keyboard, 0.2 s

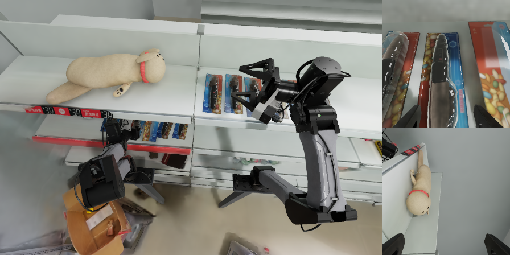R 139 342 346, -97 -1 23, 1 -100 4, 91. L -307 790 469, 12 56 82, 99 -2 -13, 59. Camera 842, 1 86 51, 100 -1 0

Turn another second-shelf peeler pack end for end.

L> f10 w1 k2 x1
